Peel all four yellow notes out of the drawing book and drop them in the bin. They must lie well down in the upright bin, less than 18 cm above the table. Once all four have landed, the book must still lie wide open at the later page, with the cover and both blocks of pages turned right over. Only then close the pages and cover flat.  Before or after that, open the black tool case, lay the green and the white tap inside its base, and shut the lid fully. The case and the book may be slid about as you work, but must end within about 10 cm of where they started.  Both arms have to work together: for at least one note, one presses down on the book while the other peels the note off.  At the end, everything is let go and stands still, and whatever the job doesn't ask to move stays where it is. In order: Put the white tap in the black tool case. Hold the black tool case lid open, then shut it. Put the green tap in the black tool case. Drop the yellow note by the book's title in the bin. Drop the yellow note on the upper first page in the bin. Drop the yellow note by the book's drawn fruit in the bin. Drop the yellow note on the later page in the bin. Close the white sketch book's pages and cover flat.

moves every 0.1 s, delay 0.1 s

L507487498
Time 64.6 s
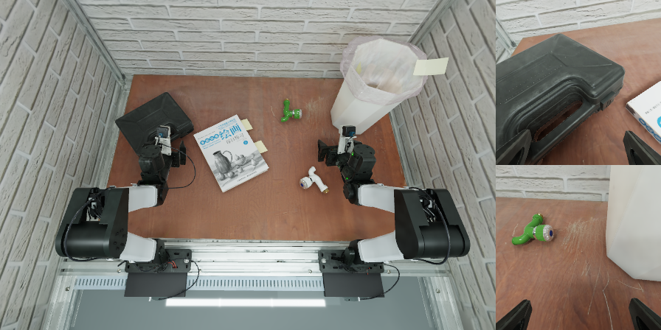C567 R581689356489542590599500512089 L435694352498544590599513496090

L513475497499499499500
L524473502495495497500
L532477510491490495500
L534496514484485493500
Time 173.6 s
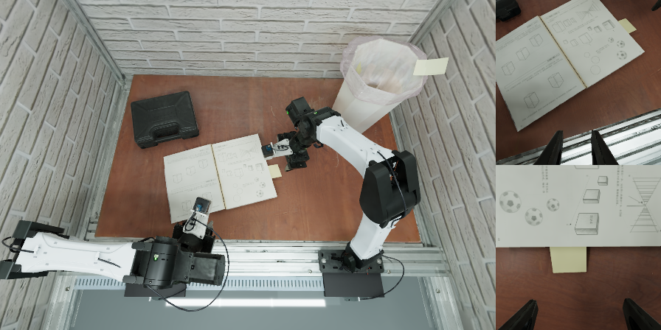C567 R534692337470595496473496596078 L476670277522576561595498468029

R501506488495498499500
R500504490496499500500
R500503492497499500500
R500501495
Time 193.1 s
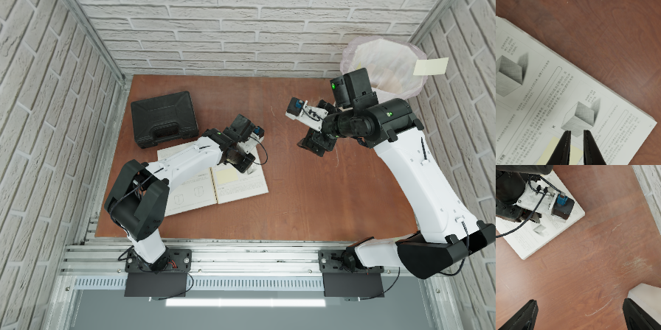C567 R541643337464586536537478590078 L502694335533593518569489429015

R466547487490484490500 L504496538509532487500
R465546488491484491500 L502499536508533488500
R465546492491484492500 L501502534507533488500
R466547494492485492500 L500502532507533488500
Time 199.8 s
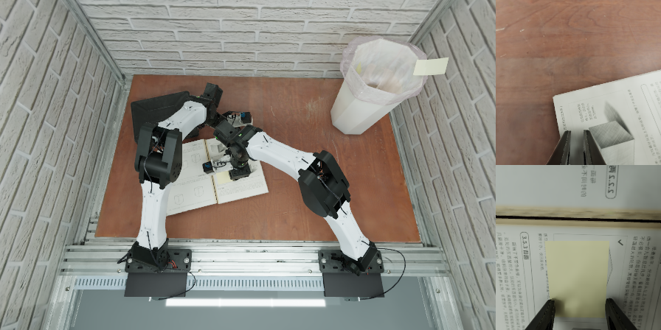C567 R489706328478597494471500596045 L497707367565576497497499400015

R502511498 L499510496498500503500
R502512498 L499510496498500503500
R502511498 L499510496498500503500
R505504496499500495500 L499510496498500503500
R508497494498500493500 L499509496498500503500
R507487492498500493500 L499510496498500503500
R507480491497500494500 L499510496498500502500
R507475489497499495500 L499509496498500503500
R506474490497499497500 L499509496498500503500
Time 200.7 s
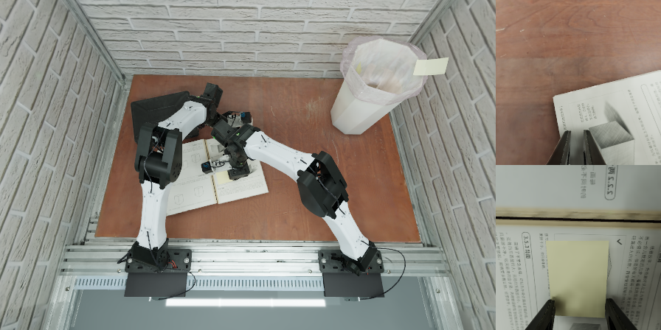C567 R489704328481598494471500596045 L497707367565576497497499400015

R505476492498499499500 L499510496498500503500
R503477494499499501500 L499510496498500503500
R501475495 L499510496498500503500
R500473496500499504500 L499510496498500503500
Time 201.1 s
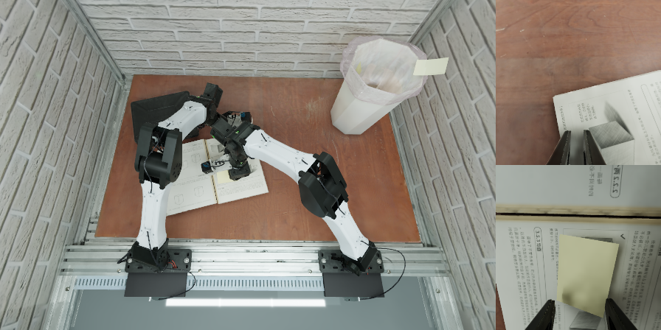C567 R490702327484598493471502596045 L497707367565576497497499400015

R499471497501499504500 L499509496498500503500
R498469500502500505500 L499510496498500503500
R498467501502500506500 L499510496498500503500
R498467501502500506500 L499509496498500503500
R498467501502500506500 L499509496498500502500
R498468501502500506500 L499509496498500502500
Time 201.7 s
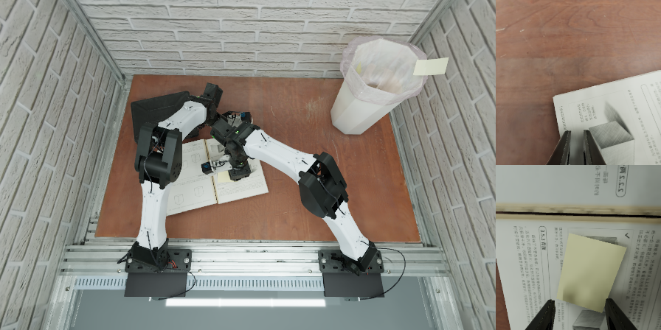C567 R490702326484598492471503596045 L497707367565576497497499400015

R499469501502500505500 L499510496498500503500
R498472502502500505500 L499510496498500503500
R499480503502500504500 L499510496498500503500
R500493502 L499509496498500503500
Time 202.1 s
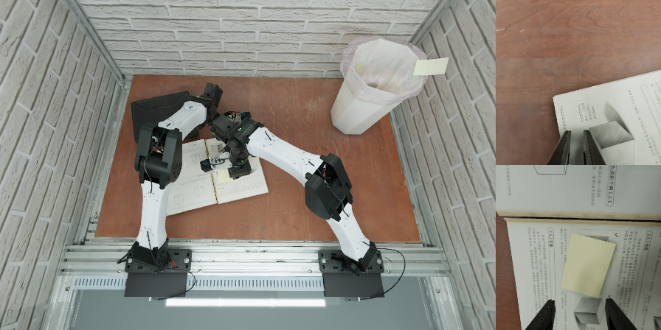C567 R489693326479598494471499596045 L497707367565576497497499400015

R501503500 L499510496498500503500
R502507499 L499510496498500503500
R502506499 L499509496498500503500
R502506500 L499509496498500503500
R501506499 L499510496498500503500
R501506499 L499509496498500503500
R501506499 L499509496498500503500
R501505500 L499509496498500503500
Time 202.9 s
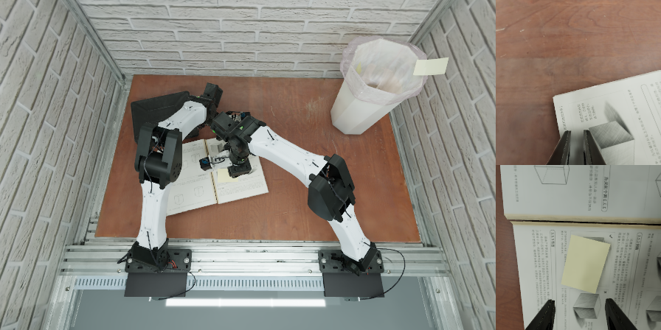C567 R489692326478597494471499596045 L497707367565576497497499400015

R500504501 L499510496498500503500
R500504501 L499510496498500503500
R500504501 L499510496498500503500
R497506504501502500518 L499510496498500503500
R495508509503504501518 L499510496498500503500
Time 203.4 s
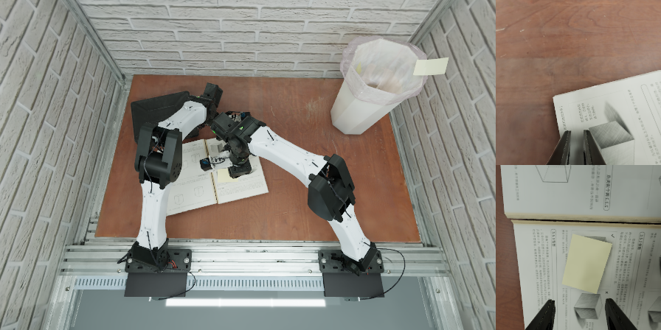C567 R490693326479598494471500596053 L497707367565576497497499400015

R497514510503509499522 L499510496498500503500
R499520511503514497512 L499510496498500503500
R499524508502518495510 L499509496498500503500
R499526507502521495505 L499509496498500503500
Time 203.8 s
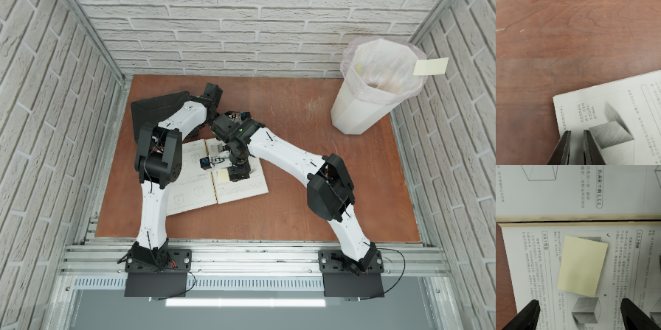C567 R489696327479598496477499597075 L497707367565576497497499400015

R498525505501517496500 L499510496498500503500
R496523502501513497500 L499509496498500503500
R494515502502508499500 L499509496498500503500
R495514501502505499500 L499509496498500503500
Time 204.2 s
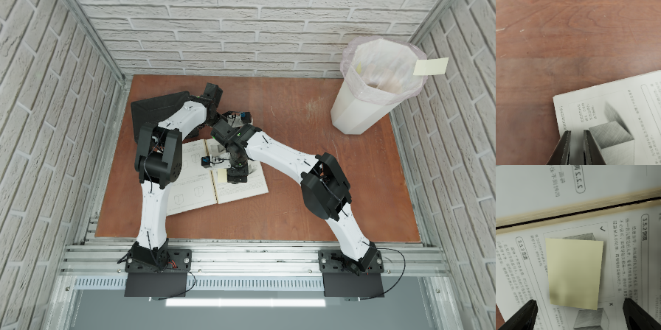C567 R490703329483599499492500600078 L497707367565576497497499400015

R497512501502503499500 L499510496498500503500
R497512501 L499510496498500503500
R498513500 L499509496498500503500
R499513499500501498500 L499510496498500503500
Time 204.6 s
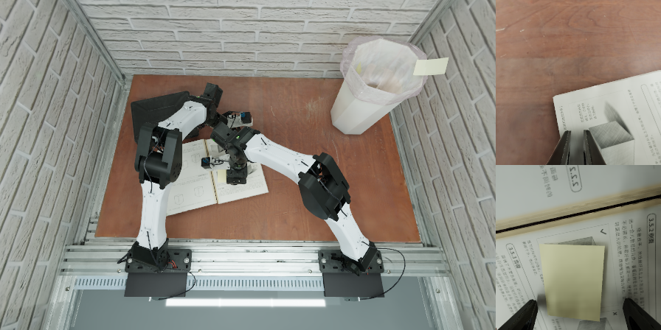C567 R490706329483599499494500600078 L497707367565576497497499400015

R499512498 L499510496498500503500
R499511498500501497500 L499509496498500503500
R500513497500501497500 L499510496498500503500
R500513497500501497500 L499510496498500503500
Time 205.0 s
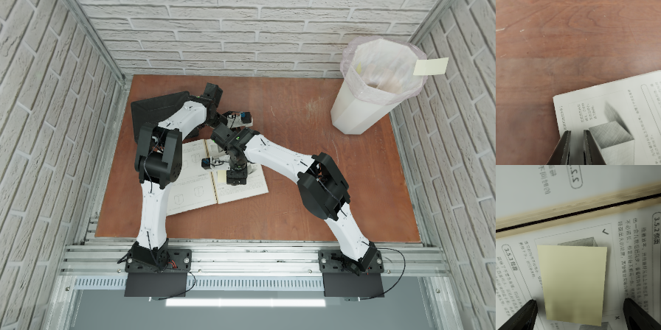C567 R490706328483599499494500600078 L497707367565576497497499400015

R500513497499501497500 L499510496498500503500
R500513497499501497500 L499510496498500503500
R500512497499501497500 L499510496498500503500
R500513497499501497500 L499509496498500503500
R500512497 L499509496498500503500
R500512497 L499509496498500503500
R501512497 L499510496498500503500
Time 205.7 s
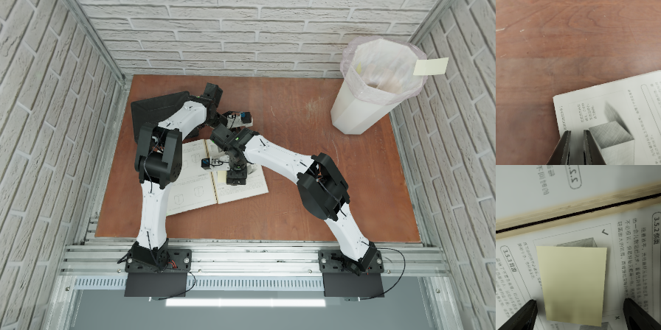C567 R490706328484599500495499600078 L497707367565576497497499400015

R501512497 L499510496498500503500
R501512497 L499509496498500503500
R501512497 L499509496498500503500
R501512497 L499510496498500503500
R501512497 L499510496498500503500
R501512497 L499510496498500503500
R501512497 L499509496498500503500
R501511497499500498482 L499510496498500503500
R501511497499500498482 L499510496498500503500
R501511497499500498474 L499510496498500503500
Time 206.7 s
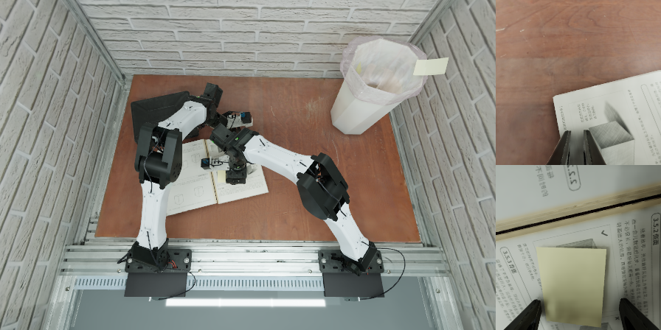C567 R489706328484599500495499600061 L497707367565576497497499400015

R502511497499500498483 L499510496498500503500
R502510497498500498490 L499510496498500503500
R503512495498499497500 L499509496498500503500
R503512494498499497500 L499510496498500503500
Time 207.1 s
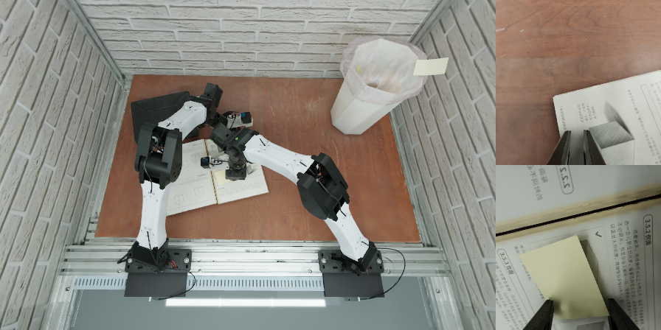C567 R489706329483599502496498600048 L497707367565576497497499400015

R503512494498499498500 L499510496498500503500
R503512494498499497500 L499509496498500503500
R503512494497499497500 L499510496498500503500
R503512494497499497500 L499510496498500503500
R503512494498499498500 L499510496498500503500
R503512493498499498500 L499509496498500503500
R505509492497499497500 L499509496498500503500
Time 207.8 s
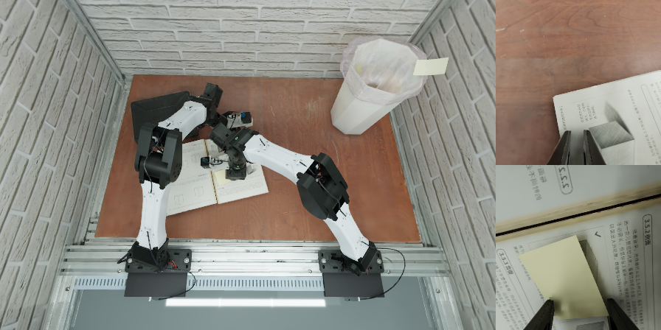C567 R489706329484599502496498600047 L497707367565576497497499400015

R507507490496499496500 L499509496498500503500
R507501490496499495500 L499510496498500503500
R506495490496499496500 L499509496498500503500
R504489490496499498500 L499510496498500503500
R501483490497498500500 L499510496498500503500
R502472488498498503500 L499509496498500503500
R504462486498498505500 L499509496498500503500
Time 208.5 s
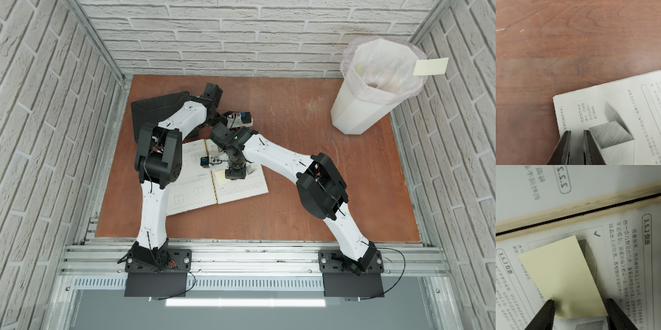C567 R489706330485599501496498600046 L497707367565576497497499400015

R505457487498498506500 L499509496498500503500
R505453487498498507500 L499510496498500503500
R502454490498499508500 L499510496498500503500
R499457493499499508500 L499509496498500503500
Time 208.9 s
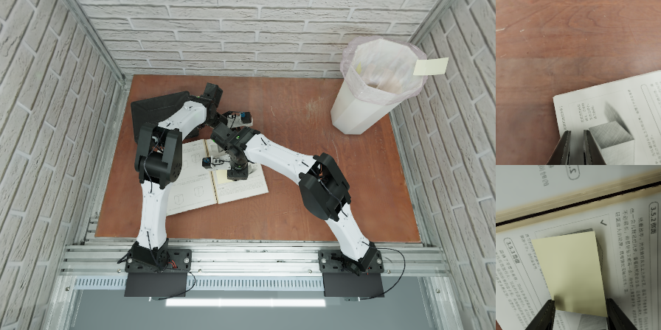C567 R491704328486599499496500600045 L497707367565576497497499400015

R498459497501499508500 L499510496498500503500
R498460500503499507500 L499509496498500503500
R498460501503499507500 L499510496498500503500
R498460502504499507500 L499509496498500503500
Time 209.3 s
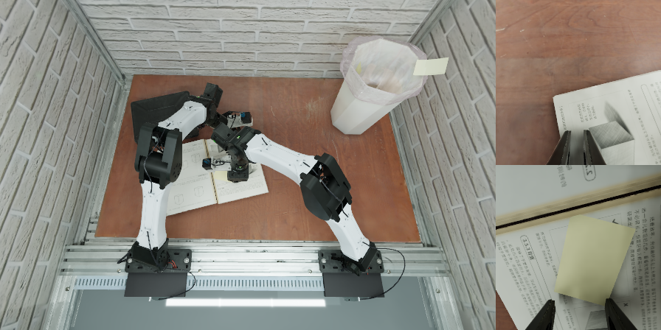C567 R491704326485599496496503600045 L497707367565576497497499400015

R497460502504499508500 L498510496498500503500
R497462503504499508500 L499510496498500503500
R497469503504500506500 L499510496498500503500
R499481503503500504500 L499510496498500503500
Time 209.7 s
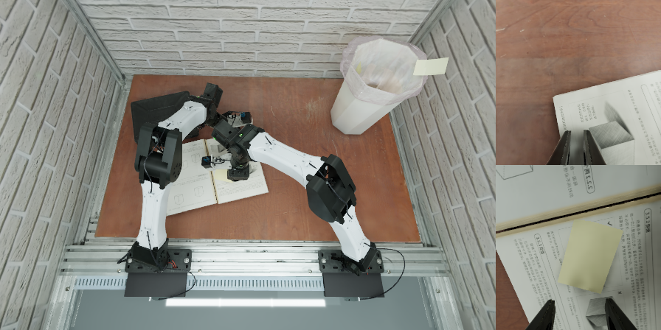C567 R491695326480598498495501600045 L497707367565576497497499400015

R500493502 L498510496498500503500
L499509496498500503500
L499510496498500503500
L499510496498500503500
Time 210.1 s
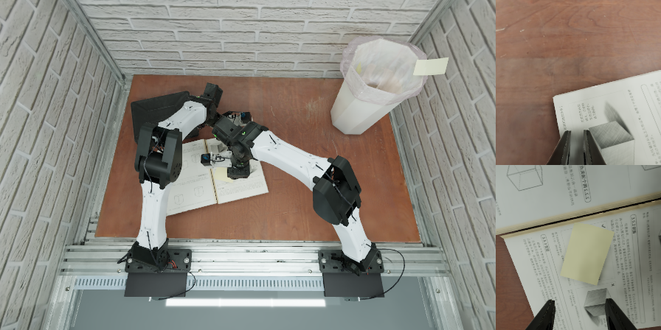C567 R491693326479598499495500600045 L497707367565576497497499400015

L499510496498500503500
L499510496498500503500
L499509496498500503500
L499510496498500503500
L499510496498500503500
L499510496498500503500
L499509496498500503500
L499509496498500503500
L499510496498500503500
R500502502500502499518 L499510496498500503500
R501504505501504498518 L499509496498500503500
R499507508502510496522 L499510496498500503500
R496511511503515495513 L499510496498500503500
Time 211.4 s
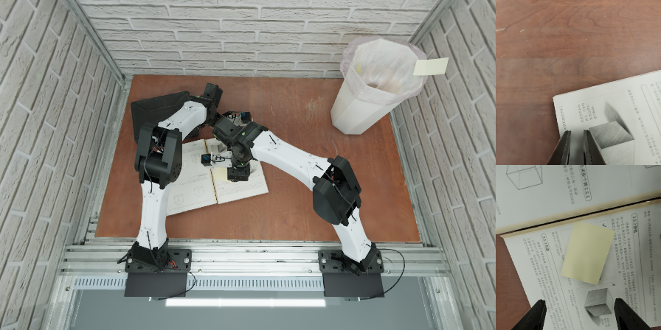C567 R491694326479598500497500600068 L497707367565576497497499400014

R490518512503520495510 L499509496498500503500
R486526510503522495500 L499509496498500503500
R487526505502517495500 L499510496498500503500
R487526501501512496500 L499509496498500503500
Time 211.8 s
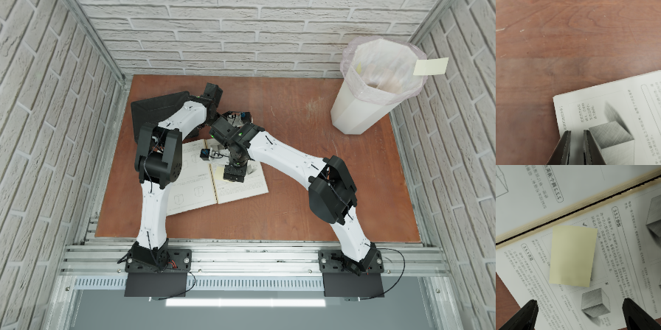C567 R489698328484599505515497599077 L497707367565576497497499400014

R488522502501509498500 L499509496498500503500
R489517504502507500500 L499509496498500503500
R491519503502505499500 L499510496498500503500
R493520502501503499500 L499509496498500503500
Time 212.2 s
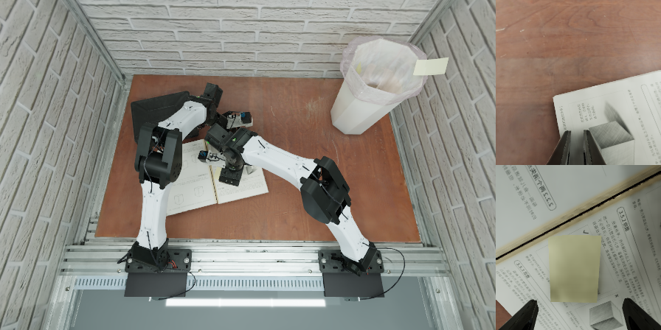C567 R488700328485599506521497598077 L497707367565576497497499400014

R496522501 L498510496498500503500
R498525499500501497500 L499510496498500503500
R500526498499501496500 L499510496498500503500
R500525498499501496500 L499510496498500503500
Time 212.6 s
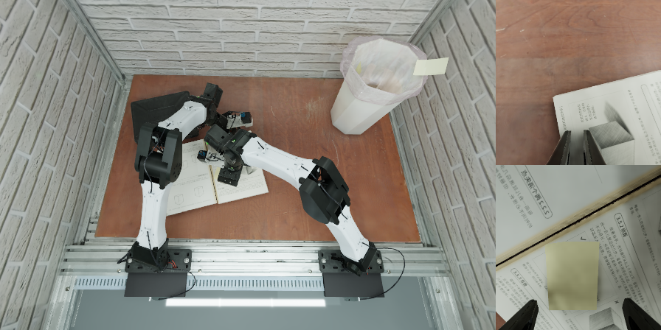C567 R487702329485599507522497597077 L497707367565576497497499400014

R500524497499501496500 L499510496498500503500
R501523497499501495500 L498509496498500503500
R501520497499501496500 L499509496498500503500
R500519498499500496500 L499510496498500503500
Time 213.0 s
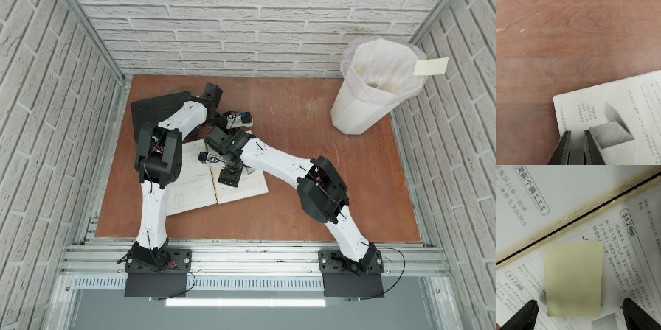C567 R487704328486599506522497597077 L497707367565576497497499400014

R500517498499500497500 L499510496498500503500
R500516498499500497500 L499509496498500503500
R500516498500500497483 L499509496498500503500
R500516498500500497483 L499509496498500503500
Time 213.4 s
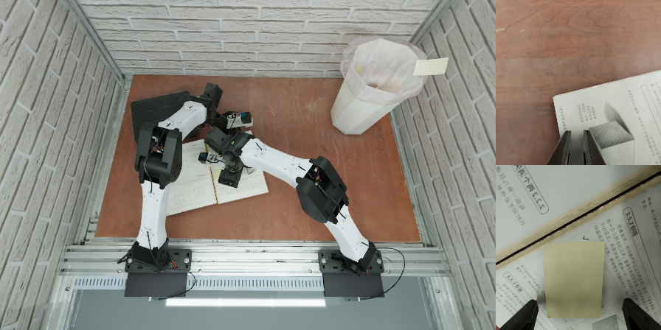C567 R488705328486599506522497597070 L497707367565576497497499400014

R500514499500500497491 L498510496498500503500
R500510499 L499509496498500503500
R500507499 L499510496498500503500
R500507499 L499510496498500503500
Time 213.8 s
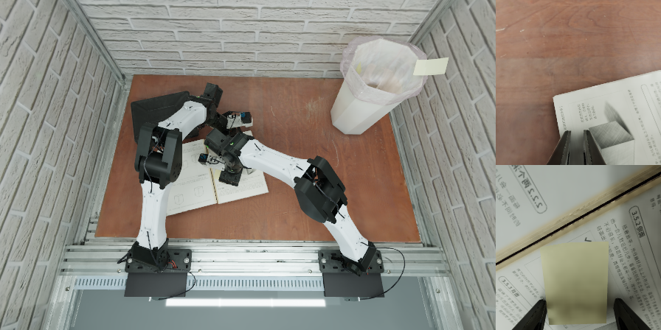C567 R488706328487599506522497597061 L497707367565576497497499400014

R500507499499500498484 L499510496498500503500
R499507499499500498484 L498510496498500503500
R500507500500501498491 L499510496498500503500
R501506502500501498495 L499510496498500503500
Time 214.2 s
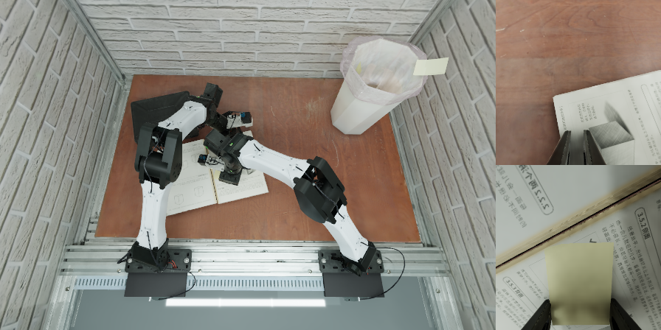C567 R487706327487599505522498598050 L497707367565576497497499400014

R501507502500501499495 L499509496498500503500
R501506502500501499495 L499509496498500503500
R501506501500501499505 L499510496498500503500
R501506501 L499510496498500503500
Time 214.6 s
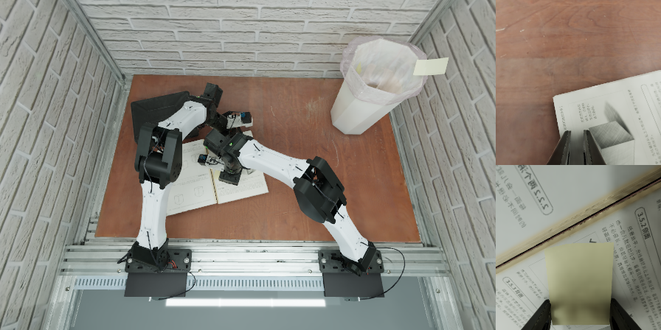C567 R487706327487599505522498598050 L497707367565576497497499400014

R501506501 L498510496498500503500
R500506501 L499509496498500503500
R500506501 L499509496498500503500
R501506501 L498510496498500503500
R501506501 L499509496498500503500
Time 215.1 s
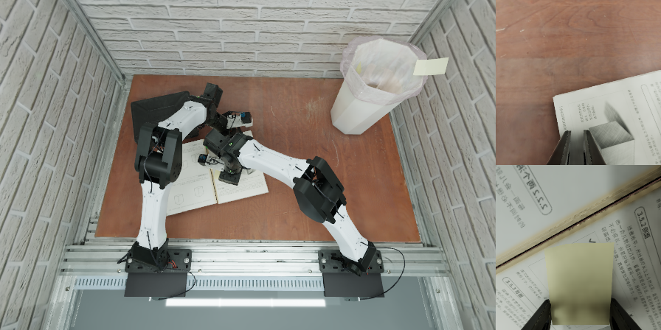C567 R487706327488599505522498597050 L497707367565576497497499400014

R500506501 L499509496498500503500
R500506502 L499509496498500503500
R501506502 L499510496498500503500
R501506501 L499510496498500503500
R501506501 L498509496498500503500
R500506501 L499509496498500503500
R500506501 L499510496498500503500
R501506501 L499510496498500503500
R504503499499500497500 L499509496498500503500
R508500497498500495500 L499509496498500503500
R509493497498500493500 L499510496498500503500
R510487496498500492500 L499509496498500503500
R507482498499500495500 L499510496498500503500
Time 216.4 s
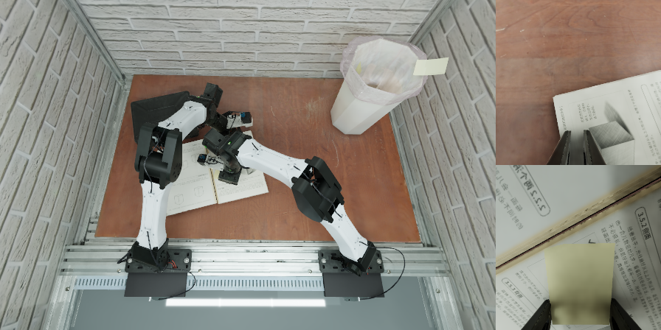C567 R487706327491600504522499597050 L497707367565576497497499400014

R505477498501500499500 L499509496498500503500
R507469496501500502500 L498509496498500503500
R508460494502499504500 L499510496498500503500
R509455494502499505500 L499510496498500503500
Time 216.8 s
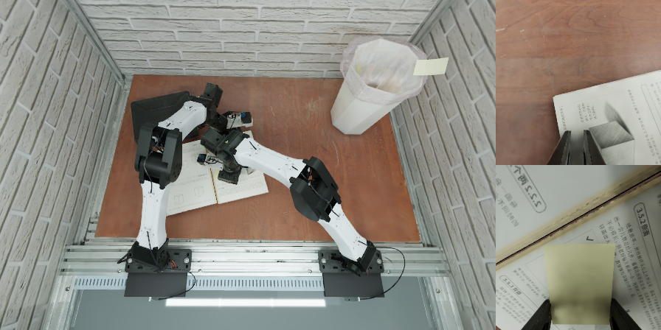C567 R488706327493600503523498597050 L497707367565576497497499400014

R509452495502499506500 L499509496498500503500
R505456498503499506500 L498510496498500503500
R504464499502500506500 L499509496498500503500
R504470499501500504500 L499509496498500503500
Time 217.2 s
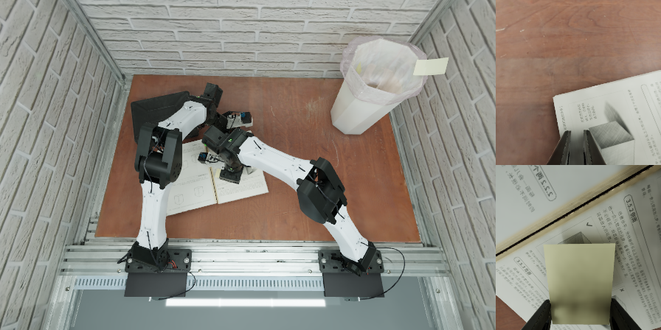C567 R489700327492600505523497597050 L497707367565576497497499400014

R505473499501500504500 L499510496498500503500
R503472499501499504500 L498509496498500503500
R503472499501499505500 L499510496498500503500
R502474498501499505500 L499510496498500503500
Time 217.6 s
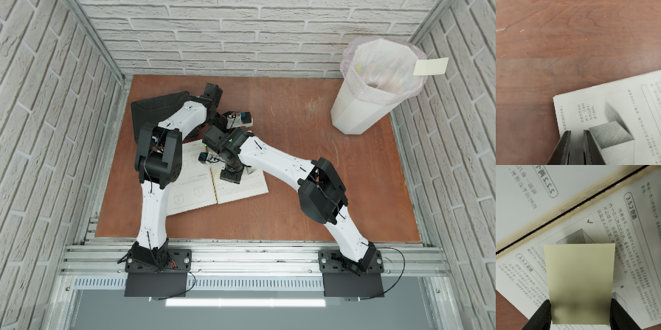C567 R490699326492600505523497597050 L497707367565576497497499400014

R500478498501499504500 L499509496498500503500
R500487500 L499509496498500503500
R500497500 L499510496498500503500
R500503501 L499510496498500503500
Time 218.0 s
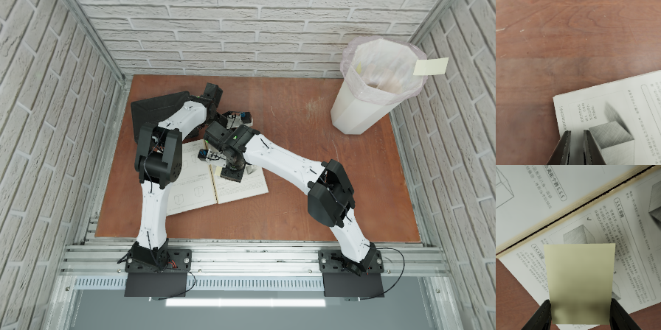C567 R490693325488599506522497597050 L497707367565576497497499400014

R499503501 L498509496498500503500
R498502501 L498510496498500503500
R498502501 L499510496498500503500
R498502501 L499509496498500503500
R498502501 L499510496498500503500
R498503501 L499510496498500503500
R499504500 L498510496498500503500
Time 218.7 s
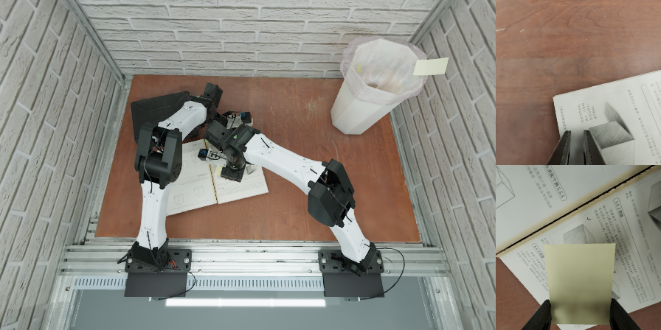C567 R490692326488599506522497598050 L497707367565576497497499400014

R500504500 L499509496498500503500
R500505500 L499509496498500503500
R500505500 L499509496498500503500
R500504500 L499510496498500503500
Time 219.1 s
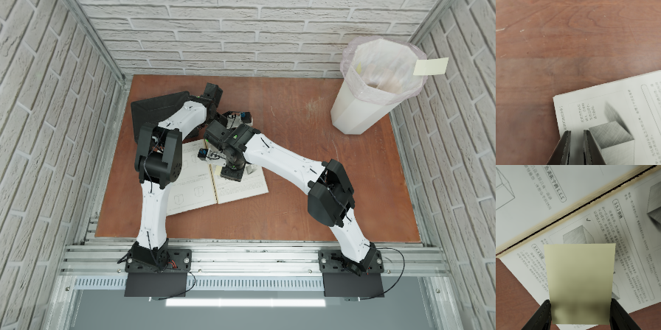C567 R490693326488599506522497598050 L497707367565576497497499400014

L499509496498500503500
L499510496498500503500
L498509496498500503500
L499509496498500503500
R512490503504503504500 L497495495498500503500
R523481505507506507500 L497480495498500504500
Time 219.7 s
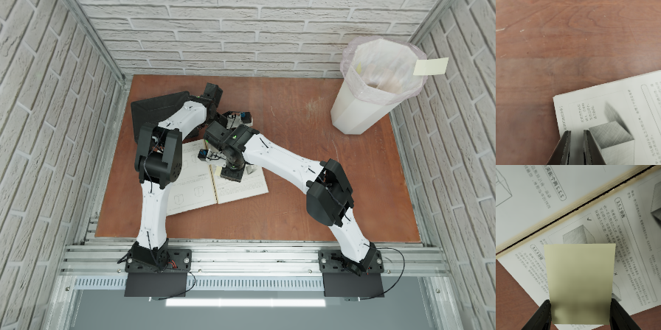C567 R490694326489599505522497598050 L497707367565576497497499400014

R533471507510508509500 L490468491500497509500
R531455515515509514500 L483457488502495513500
R527449520518510517500 L476447487506492517508
R527454518518510516500 L471437486509491520508
